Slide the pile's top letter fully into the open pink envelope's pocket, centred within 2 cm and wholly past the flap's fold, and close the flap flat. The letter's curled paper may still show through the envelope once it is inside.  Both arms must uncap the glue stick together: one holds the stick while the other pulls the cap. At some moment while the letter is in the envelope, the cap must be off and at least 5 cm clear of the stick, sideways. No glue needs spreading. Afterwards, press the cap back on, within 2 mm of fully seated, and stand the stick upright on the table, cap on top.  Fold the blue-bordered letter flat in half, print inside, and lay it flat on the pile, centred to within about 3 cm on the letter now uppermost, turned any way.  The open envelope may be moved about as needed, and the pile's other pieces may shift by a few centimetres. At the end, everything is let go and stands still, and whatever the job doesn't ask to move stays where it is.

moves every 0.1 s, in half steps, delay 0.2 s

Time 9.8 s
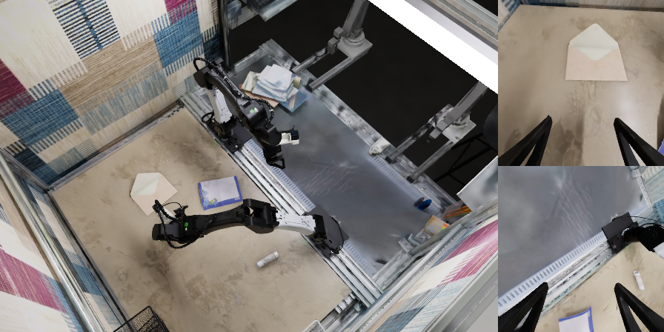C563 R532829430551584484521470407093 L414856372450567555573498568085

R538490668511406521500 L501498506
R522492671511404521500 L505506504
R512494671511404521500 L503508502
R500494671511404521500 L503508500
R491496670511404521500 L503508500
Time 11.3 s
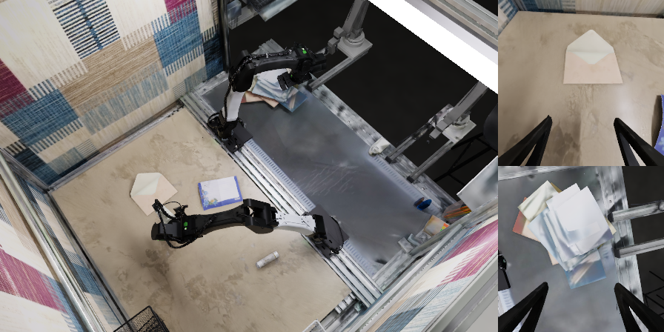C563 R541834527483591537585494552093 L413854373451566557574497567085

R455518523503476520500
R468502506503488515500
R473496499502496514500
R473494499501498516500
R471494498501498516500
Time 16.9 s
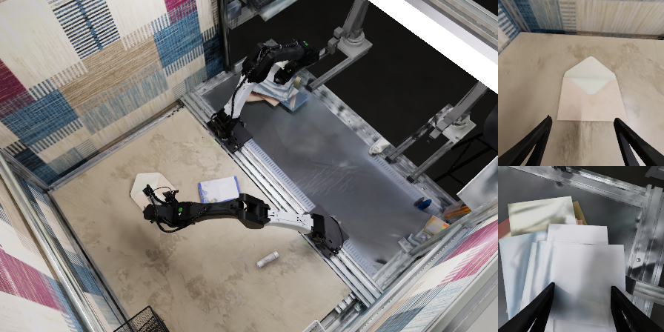C563 R532853548460587529556499583073 L401853390445558560572498569085

R493444500
R491432483498508503500
R488422466496516502500
R487434467496514502500
R490444477498512499500
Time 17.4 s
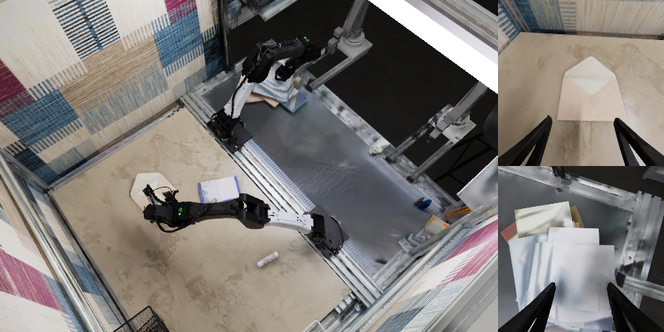C563 R533846546460587529558500581073 L401853390445558560572498569085

R489456489500508497500
R491468495
R492470497
R492470497
R494472495
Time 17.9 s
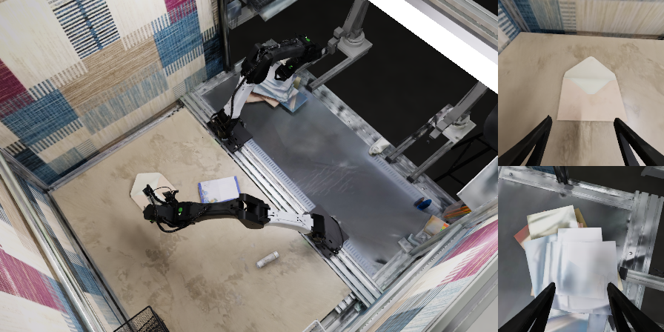C563 R532843545460587530561501579073 L401853390445558560572498569085

R495480496
R497494498
hold
R502506501
R502506501
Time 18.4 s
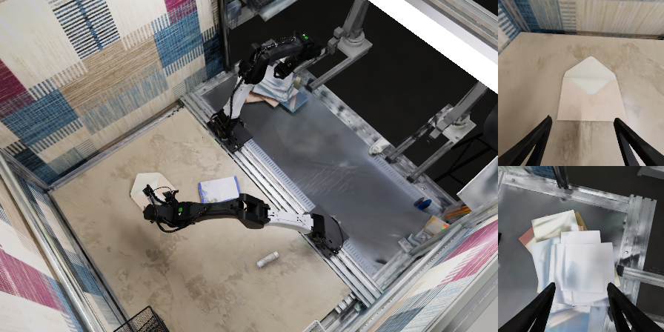C563 R532839544462587531562499578073 L401853390445558560572498569085

R502504501
R503504500
R503504500
R503504500
R502504501
R502504501
R502504501
R502504501
R502504501
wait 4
R507512513495498504521
R515518527490500507521
R514548531485500509512
R502572524484500511500
R493566510488502509500
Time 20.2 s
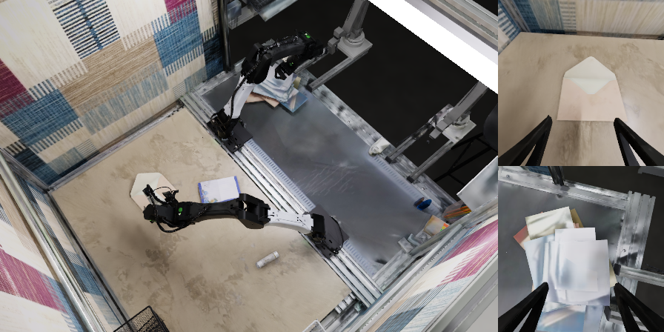C563 R535842548462588529562501578092 L401853390445558560572498569085

R496552505492502504500
R497530500
R497518500
R493512500
R491512498
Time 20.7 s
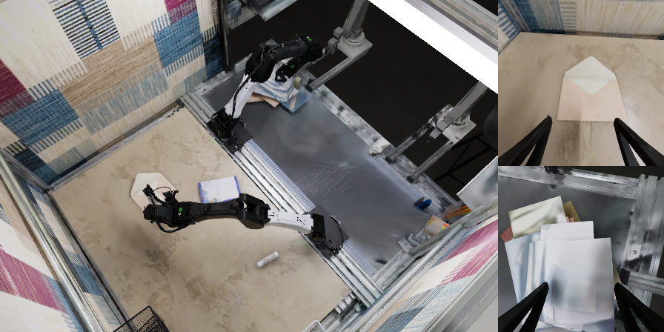C563 R535851549460588525562506578092 L401853390445558560572498569085

R490510497
R490510497
R491508498
R493504500
R496504499
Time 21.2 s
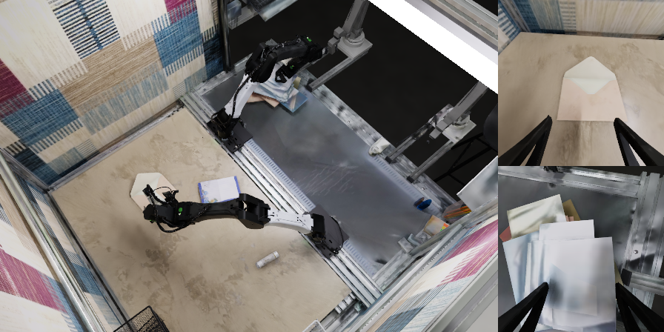C563 R535852549459588524562507578092 L401853390445558560572498569085

hold
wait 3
R502506501
R502512501
R502514501
R502512501
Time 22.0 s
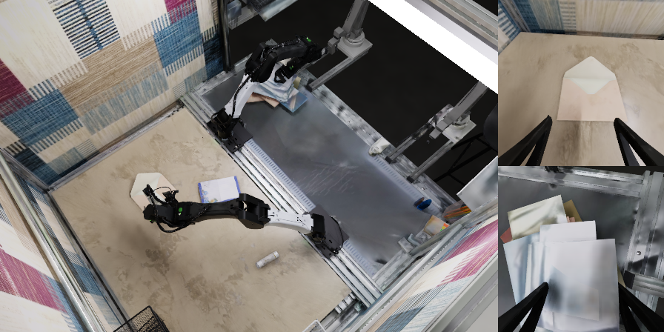C563 R534853549459588524562508578092 L401853390445558560572498569085

R503508502
R502506501
R502504501
hold
hold
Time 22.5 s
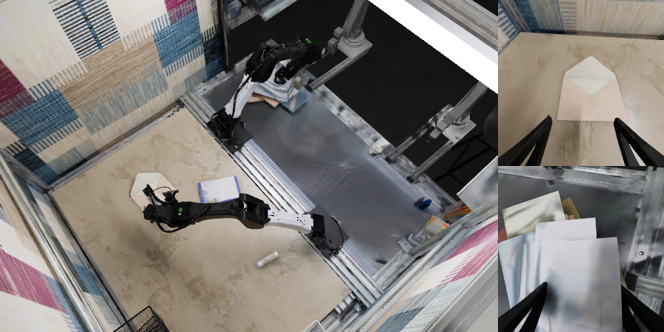C563 R534855549458588524562508578092 L401853390445558560572498569085

hold
R500502500501500498480
R500502500501500498480
R502500501501500498488
R502500501501500498488
R502498501501500498488
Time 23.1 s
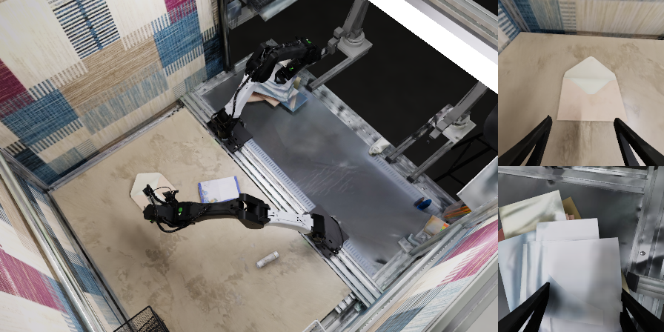C563 R534855549458588524562509578085 L401853390445558560572498569085

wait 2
R502488501
R502476501
R500458503
R500440503
R497418485504504498490
R491406463503510500490
R486422462502510501490
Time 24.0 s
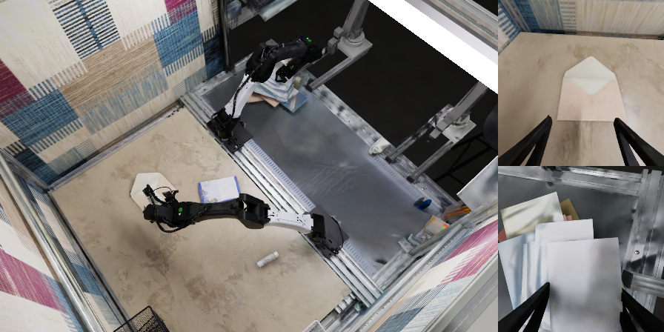C563 R535850550460588525563506578085 L401853390445558560572498569085

R489436471502508501490
R489458481
R489474489
R490476490
R492476491
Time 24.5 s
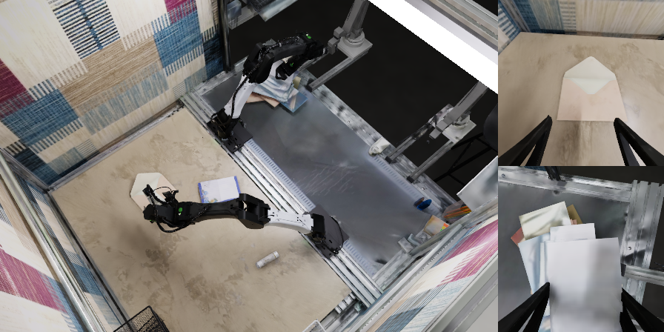C563 R535844546461588526564506576085 L401853390445558560572498569085

R493476492
R498478496
R500480500
R502484504
R502490504
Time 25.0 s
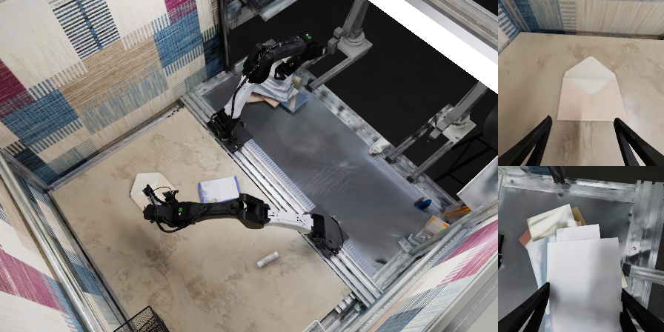C563 R533842545460588526565508575085 L401853390445558560573498569085

R502498504
R502502504
hold
hold
hold
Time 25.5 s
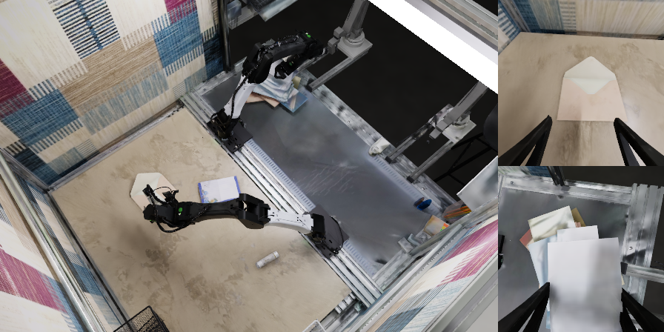C563 R533841545460588527565507575085 L401853390445558560573498569085

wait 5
R508486486501506496490 L502518497499500502500
R516468472501514496490 L505536494496502505500
R535446428501534488490 L506568492
R546428391499550484490 L505586494496502505500
R546428354498566483490 L496562492497500508500
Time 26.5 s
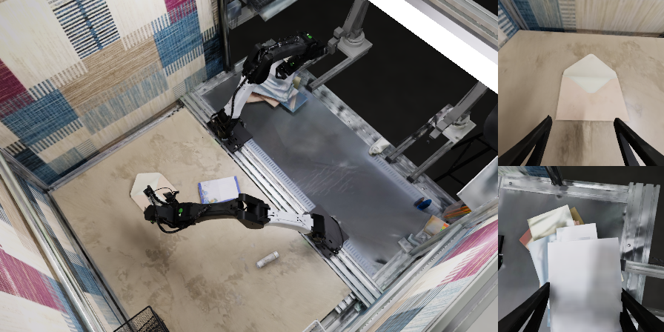C563 R538837540466588532573503568085 L403860390447560560573497568085

R544440337495574484490 L490548493497500510500
R533466329491580485490 L493544492497500508500
R530480326489584489490 L498548493
R521492322487588490490 L500548493
R515494320487590487490 L502546491
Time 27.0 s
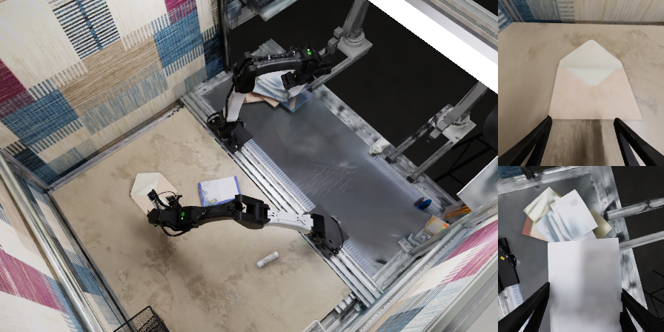C563 R546823506496590543598494521085 L402865390444557560573500568085

R500502319487592490490 L503540492
R493506318486592492490 L503534492
R479510320486594492490 L503534492
R470514323486594495490 L505536491
R453518328488594496490 L505536491
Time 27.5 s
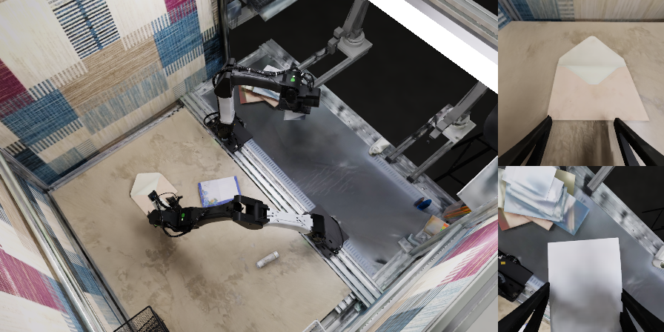C563 R544821472524591534593488465085 L402866390444557560573501568085

R446516330487594497490 L506532492
R433520335488596499490 L503524492
R423520340490596500490 L502518491
R409520347490596500490 L502516491
R398520351490596500490 L502516494
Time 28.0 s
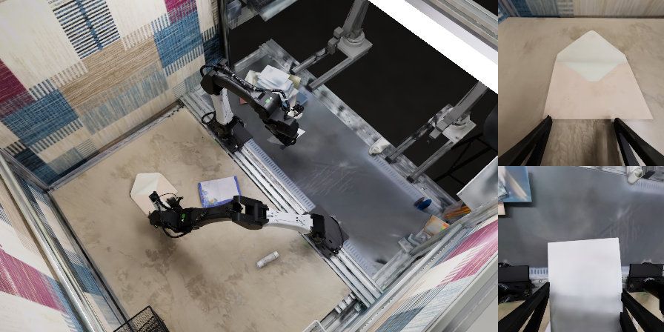C563 R528823437541591507547486413085 L402869390444557560574501568085

R383520360490596500490 L502514497
R373522367492596501490 L501510496
R360522380493596502490 L501508496
R352520387493596502490 L501508498
R340520403493596502490 L503508500
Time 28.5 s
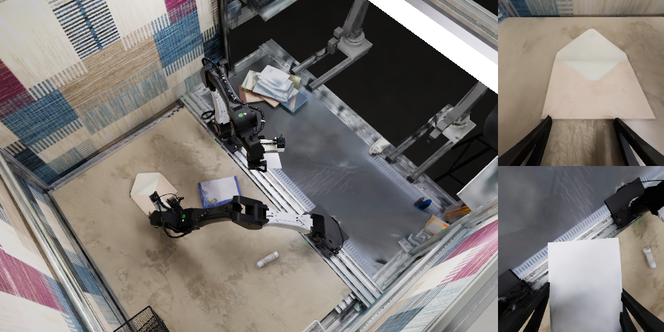C563 R502826412537591480484486402085 L402870390444557560574501568085

R333520412492596504490 L503508500
R325524429495594504490 L502508497
R321524438496594505490 L501508498
R316530454498592503490 L501508498
R313534465500590503490 L503508500
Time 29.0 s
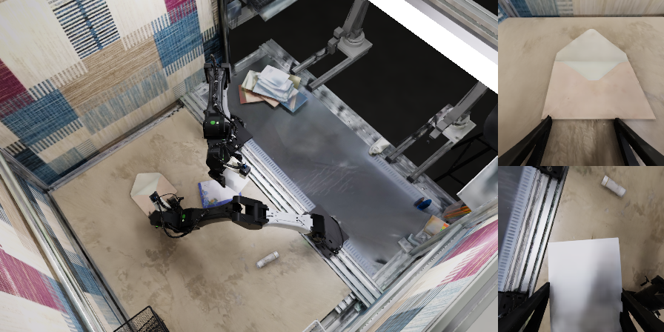C563 R468828399519591462428486432085 L402870390444557560574501568085

R311536481500588503490 L501508498
R311536493502586504490 L501508498
R310536508501584506490 L501508498
R310534518499584504490 L501508498
R308532529498582506490 L501506498
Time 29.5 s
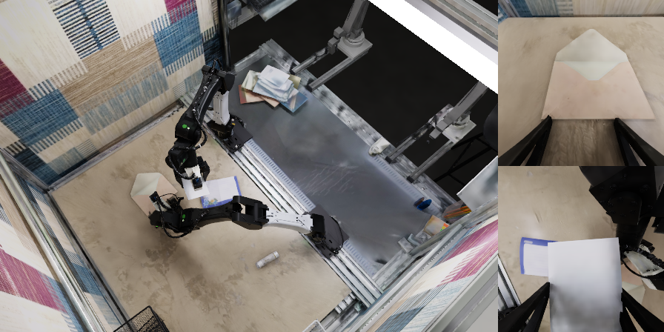C563 R436835400500592461403491477085 L402870390444557560574501568085

R311530539500580507490 L501506498
R315534550500578507490 L501506498
R314538559500578510490 L503506500
R316546568499576512490 L503506500
R329558578501572508490 L504506501
